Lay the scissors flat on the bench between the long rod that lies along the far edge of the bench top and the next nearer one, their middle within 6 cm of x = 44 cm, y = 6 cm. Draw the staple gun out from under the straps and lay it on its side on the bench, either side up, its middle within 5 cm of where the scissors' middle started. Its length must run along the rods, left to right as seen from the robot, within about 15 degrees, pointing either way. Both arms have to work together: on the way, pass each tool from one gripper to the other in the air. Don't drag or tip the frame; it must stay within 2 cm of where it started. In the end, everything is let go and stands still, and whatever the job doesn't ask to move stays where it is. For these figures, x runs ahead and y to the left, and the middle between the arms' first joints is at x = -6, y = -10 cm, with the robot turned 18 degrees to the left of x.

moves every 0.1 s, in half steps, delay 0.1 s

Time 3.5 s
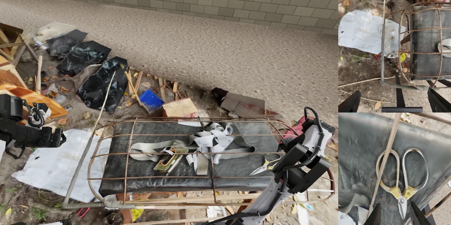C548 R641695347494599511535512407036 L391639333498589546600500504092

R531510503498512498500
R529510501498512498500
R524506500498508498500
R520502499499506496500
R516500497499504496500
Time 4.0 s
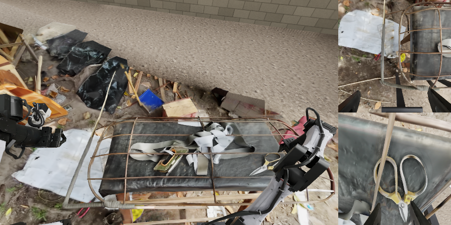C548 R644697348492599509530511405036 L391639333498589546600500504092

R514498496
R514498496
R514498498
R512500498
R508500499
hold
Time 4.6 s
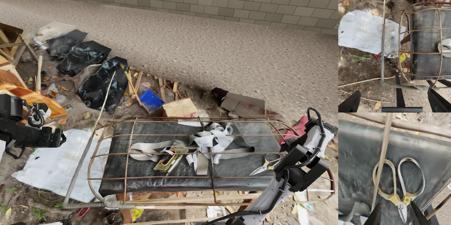C548 R645696347494599509529510405036 L391639333498589546600500504092

hold
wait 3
R497524492499500504500
R496544486495502509500
R491558481494502511500
R489556482494500513500
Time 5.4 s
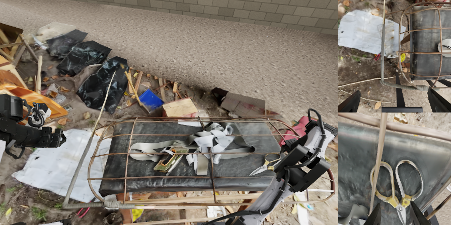C548 R646699346493599508528510404036 L391639333498589546600500504092

R486550488496498511500
R487542494499498508500
R485540496499496508500
R485536496499496508500
R487530496499496506500
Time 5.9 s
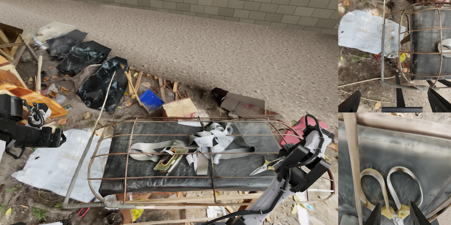C548 R646706344490599506527508404036 L391639333498589546600500504092

R490528500501496506500
R490528504503496504500
R493530505
R490528502503496504500
R488524502
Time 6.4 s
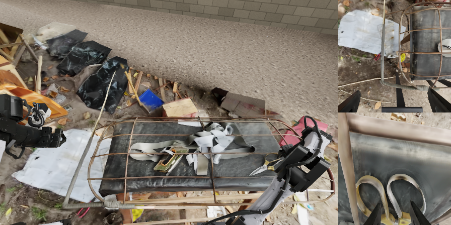C548 R647709345491599506527508404036 L391639333498589546600500504092

R486518498501496506500
R486512498501496506500
R486512498501496506500
R486512498501496506500
R486514498501496504500
R486512498
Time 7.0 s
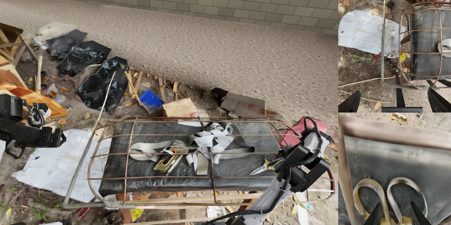C548 R647710345491599508526510404036 L391639333498589546600500504092

R486512498
R488512498
R488512498499496504500
R488512498
R486512498499496504500
R488512498
R487512496
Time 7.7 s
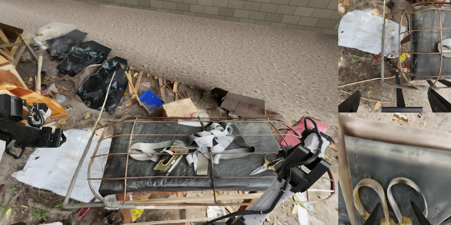C548 R647710345491599509527511404036 L391639333498589546600500504092

R489512496
R488506498
R486500500499496504500
R486498502499496504500
R488494502501496504500
R488496504
R488496504
R488500504
R488504504
R488506502
R486510502501496506500
R486510502501496506500
R486510502499496504500
R486510502
R486510502
R486510502
R486510502
R488510502
R488510502
R488510502
R488510502
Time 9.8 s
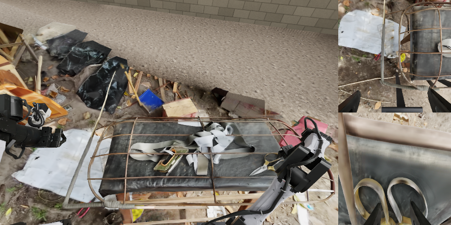C548 R647710345491599509528511405036 L391639333498589546600500504092

R488510502
R488510502
R488510500
R488500502
R488490502
R490486504
R491482506
R497484507
R502484510
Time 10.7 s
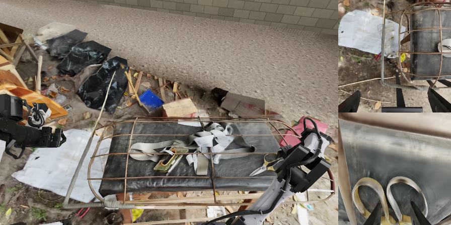C548 R646710345489599508528511405036 L391639333498589546600500504092

R504484510
R504484510
R504484510
R504484510
R508484511
R511484508505502495500
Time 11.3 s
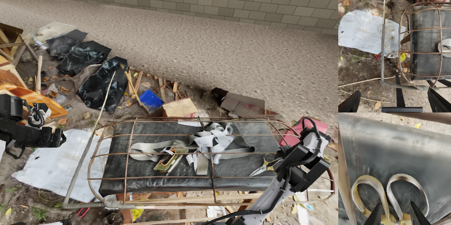C548 R644710345487599507529510405036 L391639333498589546600500504092

R513486504505502495500
R509488503
R508488501
R508488501
R506490499
R504492499
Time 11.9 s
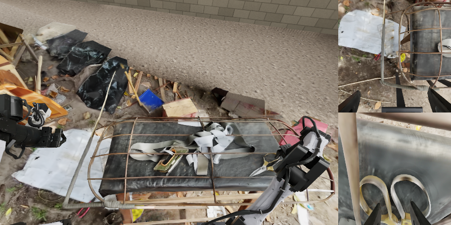C548 R645709346488599508529511405036 L391639333498589546600500504092

R504492499
R504492499
R502492502
R502492502
R502492502
R502492502
R502492502
R502494500
R500494500
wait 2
R498506498
R498506498
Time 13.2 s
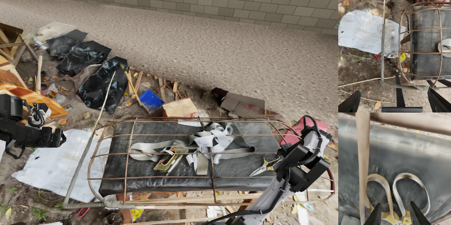C548 R645707347489599509529512405036 L391639333498589546600500504092

R498506498
R498510498
R499514496
R501518496498498500500
R499520494
R499518492
R497518492
R497516492
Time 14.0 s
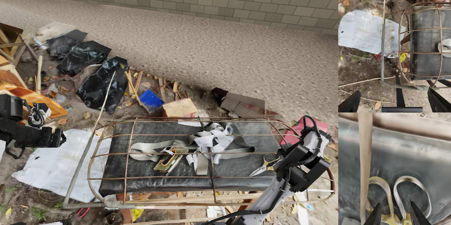C548 R646708347490599510529512405036 L391639333498589546600500504092

R497516492
R497514492
R497516492
R497514492
R499512494
R501508496
R501508496
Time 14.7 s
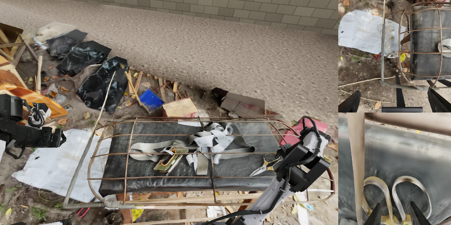C548 R645709347490599509530512405036 L391639333498589546600500504092

R502508498
R502506498
R500506498
R500506498
R500506498
R500506498
R500506498
R500506500
R500506500
R500504500
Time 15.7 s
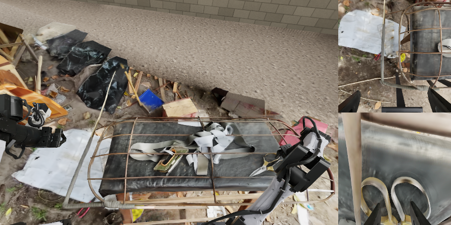C548 R645709346489599509530512405036 L391639333498589546600500504092

hold
hold
hold
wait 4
R500498502500500498464
R500498502500500498464
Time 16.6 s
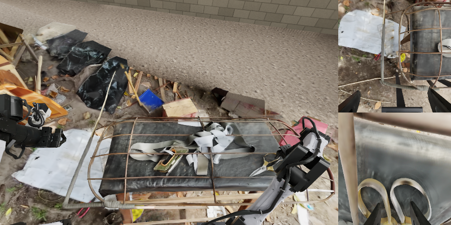C548 R645710346489599509530512405026 L391639333498589546600500504092

R500498500498500498484
R500498500500500500484
R500498502500500500484
hold
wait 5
R501494496498506498490 L529508501502512502500
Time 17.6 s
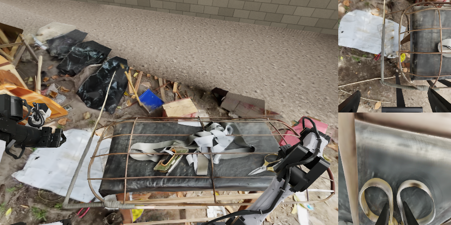C548 R646710346489599508530511405016 L391639333498589546600500504092

R500492490498510498490 L559516503505522505500
R500490486496514499490 L573520502505528505500
R499486482494518499490 L577516498507528507491
R499484480493520497490 L577516498507528507491
R501480482495520497490 L572516496507526507500
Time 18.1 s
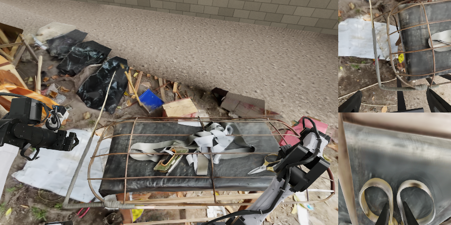C548 R646710346490599508526510404016 L404643334504588547599503486086

R496474478493518497490 L573518498507526507495
R494466475493518497490 L573518500507528507495
R494462475495516497490 L571518499505526507500
R484450474498514498490 L571520499505526507495
R476438478500512498490 L573520500507528507495
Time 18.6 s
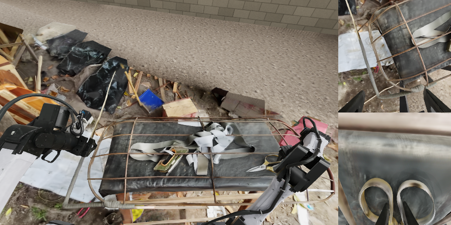C548 R645710344490599505518506402016 L423648335513586549592508461077

R472430480504510499490 L569522501507526507500
R463420486508508499490 L571524501505528507495
R451414488512504500490 L573526502506530509495
R445416489512504500490 L571528503504530510500
R434416492514504502490 L571532503504530510495
